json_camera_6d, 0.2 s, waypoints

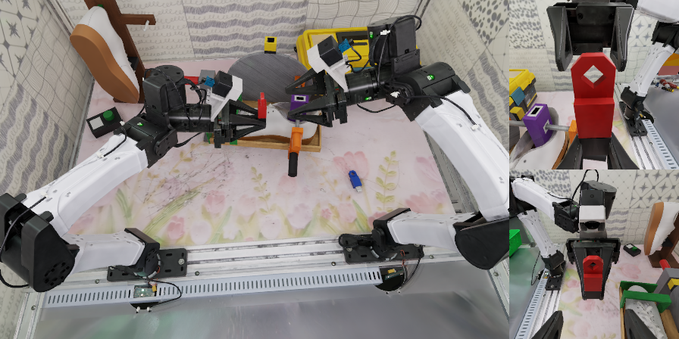R 75 -129 587, -96 17 23, -3 -87 49, 58. L 8 -99 631, 100 2 9, 3 88 -48, 22. Camera 833, -2 -48 -88
{"right": {"position": [0.075, -0.129, 0.587], "rotation": [-0.283, -0.458, -0.842, -0.034, -0.873, 0.487], "gripper": 0.058}, "left": {"position": [0.008, -0.099, 0.631], "rotation": [0.090, -0.481, -0.872, 0.027, 0.876, -0.481], "gripper": 0.022}}

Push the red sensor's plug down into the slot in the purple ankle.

{"right": {"position": [0.076, -0.129, 0.587], "rotation": [-0.284, -0.459, -0.842, -0.033, -0.873, 0.487], "gripper": 0.058}, "left": {"position": [0.008, -0.098, 0.633], "rotation": [0.096, -0.490, -0.866, 0.030, 0.872, -0.489], "gripper": 0.000}}
